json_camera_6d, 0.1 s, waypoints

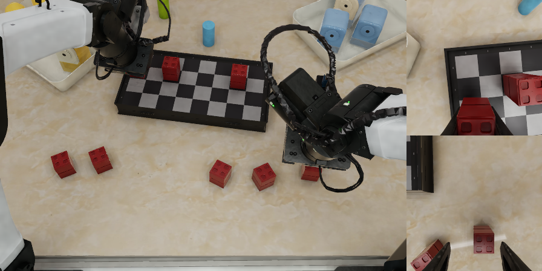R 191 25 725, 11 12 99, 98 12 -12, 56. L -134 -140 826, 15 13 98, 97 18 -17, 31. Camera 713, -1 -52 -85
{"right": {"position": [0.191, 0.025, 0.725], "rotation": [0.137, -0.984, 0.110, 0.985, 0.124, -0.122], "gripper": 0.056}, "left": {"position": [-0.134, -0.140, 0.826], "rotation": [0.201, -0.975, 0.098, 0.968, 0.183, -0.172], "gripper": 0.031}}

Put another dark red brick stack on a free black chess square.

{"right": {"position": [0.196, 0.028, 0.723], "rotation": [0.139, -0.986, 0.096, 0.987, 0.130, -0.098], "gripper": 0.056}, "left": {"position": [-0.139, -0.150, 0.827], "rotation": [0.182, -0.978, 0.100, 0.975, 0.166, -0.144], "gripper": 0.026}}
